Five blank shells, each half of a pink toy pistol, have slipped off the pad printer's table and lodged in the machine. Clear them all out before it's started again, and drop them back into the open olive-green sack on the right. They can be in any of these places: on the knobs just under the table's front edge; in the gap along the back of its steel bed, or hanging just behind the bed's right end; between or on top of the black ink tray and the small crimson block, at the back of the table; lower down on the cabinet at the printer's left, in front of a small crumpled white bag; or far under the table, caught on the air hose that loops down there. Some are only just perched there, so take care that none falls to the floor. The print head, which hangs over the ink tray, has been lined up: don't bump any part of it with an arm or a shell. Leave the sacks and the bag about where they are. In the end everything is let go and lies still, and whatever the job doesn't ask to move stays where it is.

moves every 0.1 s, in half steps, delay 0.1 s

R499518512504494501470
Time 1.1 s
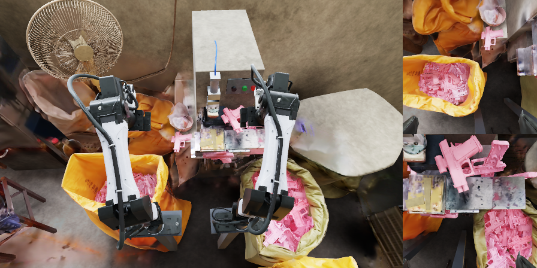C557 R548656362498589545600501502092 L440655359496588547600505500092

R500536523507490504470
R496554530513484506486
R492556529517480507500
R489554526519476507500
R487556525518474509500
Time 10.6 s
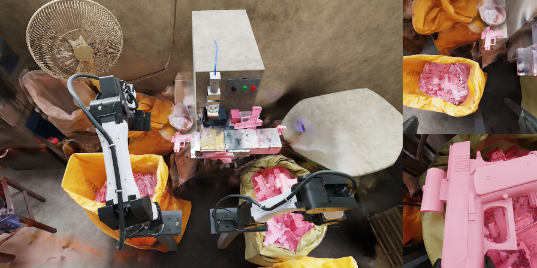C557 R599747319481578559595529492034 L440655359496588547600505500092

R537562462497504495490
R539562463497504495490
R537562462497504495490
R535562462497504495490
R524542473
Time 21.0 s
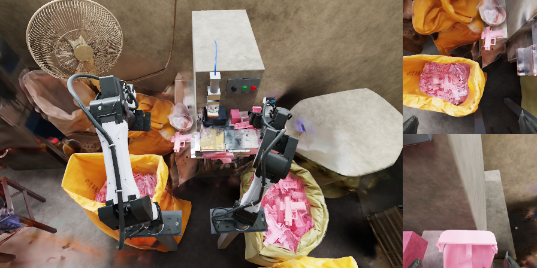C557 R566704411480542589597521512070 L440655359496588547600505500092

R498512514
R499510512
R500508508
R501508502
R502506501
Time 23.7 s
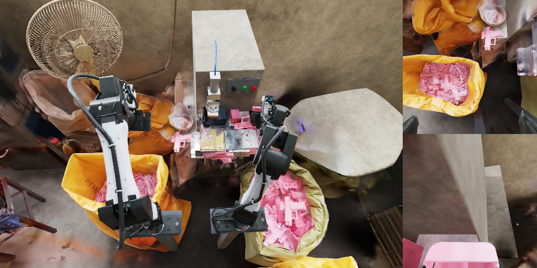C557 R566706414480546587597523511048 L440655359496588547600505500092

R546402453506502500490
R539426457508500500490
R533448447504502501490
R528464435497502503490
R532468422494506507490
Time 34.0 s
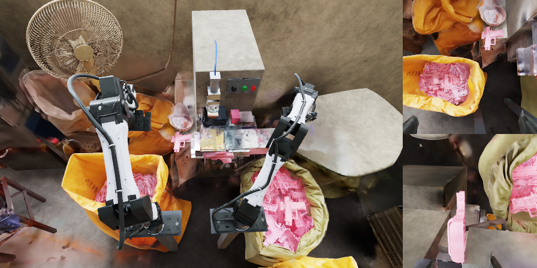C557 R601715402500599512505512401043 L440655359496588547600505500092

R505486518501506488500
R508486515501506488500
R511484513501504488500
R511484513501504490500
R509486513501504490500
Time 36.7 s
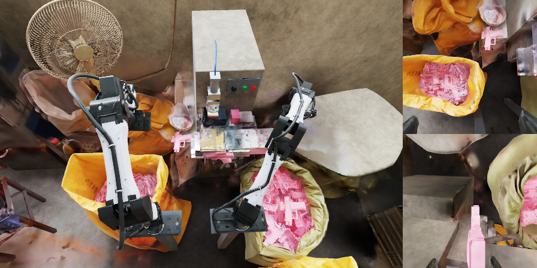C557 R605717408507598517506517402043 L440655359496588547600505500092

R495554488494496509500
R493556488492496508500
R492558485491496510500
R493552488492498508500
R492548485492498508500
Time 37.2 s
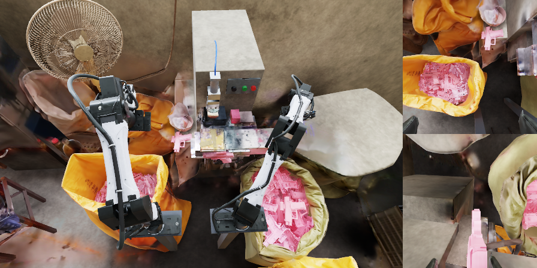C557 R605720409507598517506517402043 L440655359496588547600505500092

R492544483491498510500
R490542483491498510500
R490540485491498510500
R490540485492498508500
R489536487492498508500
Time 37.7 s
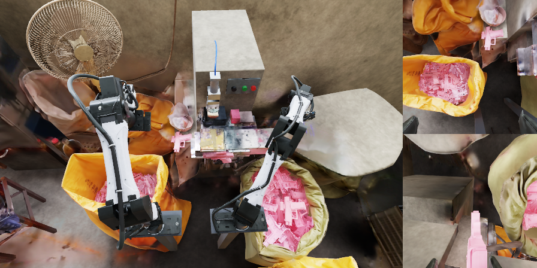C557 R605722408507598516506516401043 L440655359496588547600505500092

R490524491496498507500
R497508497
R501494498
R504492501
R504492499
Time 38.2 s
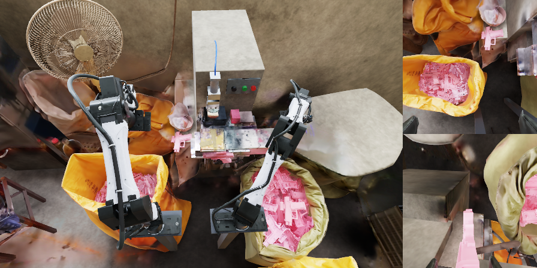C557 R604727407502599514507513401043 L440655359496588547600505500092

R504492501
R502492501
R502492501
R502492501
R501492502
R501494502
R501492502501500498460
R501494502501500498460
R501494502501500498482
R499494502501500498483
R501494502501500498483
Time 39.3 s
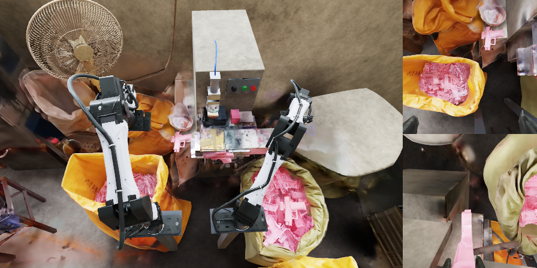C557 R604727406503599513507513401019 L440655359496588547600505500092

R501494502
R501494502
R501494502
R501494502
R501494502
R501494502
R501494502
R501494502
R501494502
R502494501
R504494501
R502494501
R501496502
R501496502
R501496502
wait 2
R508486502506500502490
R515472504512500501490
R527450507522500502490
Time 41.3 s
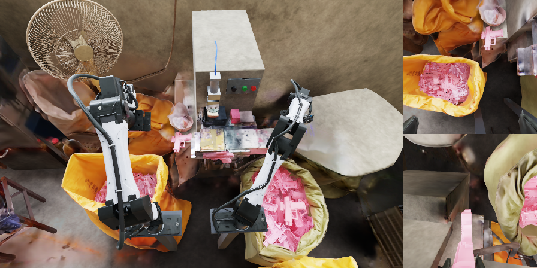C557 R604726407503599514506514401019 L440655359496588547600505500092

R537434510532500503490
R551424512540498505490
R552430508542494507490
R556468513535490508490
R558498522529488508490
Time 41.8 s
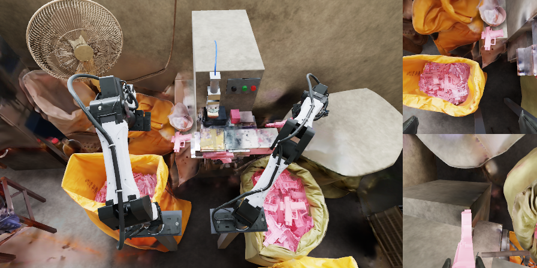C557 R616711409507593536504535407019 L440655359496588547600505500092

R560520525525482507490
R565550522523478508490
R556590493513472512490
R547606473508466515490
R530600458506462514490
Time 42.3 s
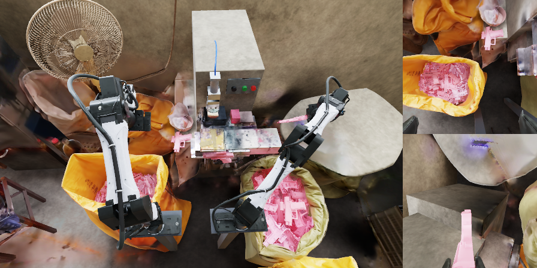C557 R631709409505586551511550414019 L440655359496588547600505500092

R513592452505460514490
R496588445504460516490
R487592441502460517490
R479600432501460521490
R473610424499460525490
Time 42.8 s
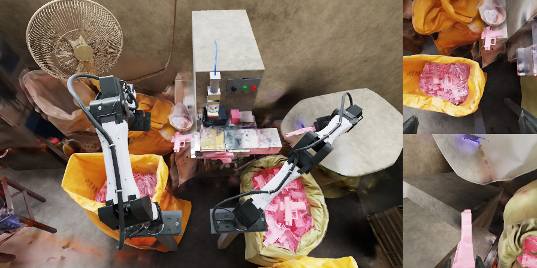C557 R638717398493585552525552418019 L440655359496588547600505500092

R469612423501460525490
R467606423504462524490
R465600424506462522490
R462596425508462523490
R462596425510464524490
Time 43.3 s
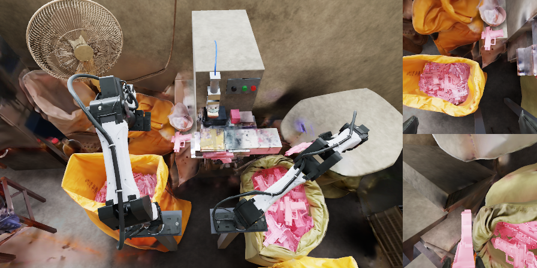C557 R637727381476585547536553423019 L440655359496588547600505500092

R460598425511466522490
R458598426511468522490
R456594428510470524490
R453596429510472524490
R451598430510472524490
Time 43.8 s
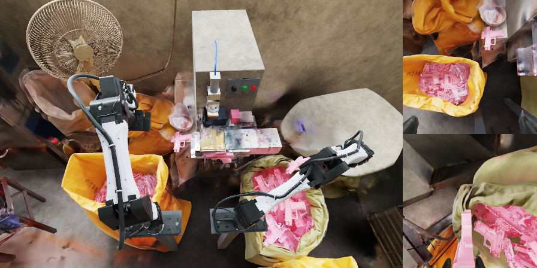C557 R634737365462582543545557432019 L440655359496588547600505500092

R450598432511472522490
R451600435511474520490
R457584453508480517490
R463582461508482515490
R467582468509482513490
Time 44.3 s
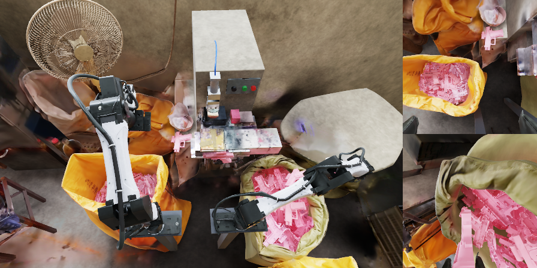C557 R631747354452578541552562441019 L440655359496588547600505500092

R471584469509484513490
R478574473508488510490
R486562482509490506490
R489554489509492505490
R488552491509494506490
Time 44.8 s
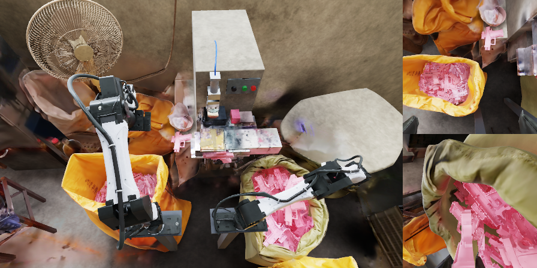C557 R631755350449577539557564448019 L440655359496588547600505500092

R484554489508496508490
R484556489508496508490
R482554491508498508490
R484554491508498508490
R481548493506498510490
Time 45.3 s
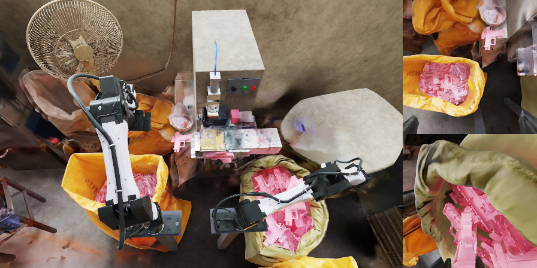C557 R632758349450577539560564452019 L440655359496588547600505500092

R481544495506500510490
R477540494505500512490
R476536496503502511490
R477536494503502511490
R477536494503502513490
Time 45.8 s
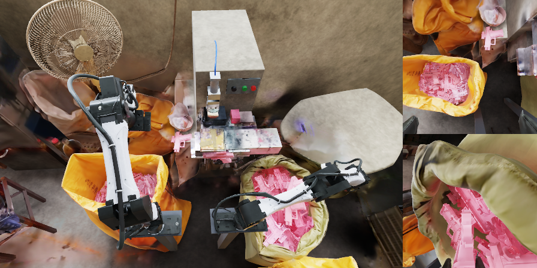C557 R633760349450577540561564454019 L440655359496588547600505500092

R474534495503502513490
R480526499503502511490
R491506504503502505490
R497496503
R498496501
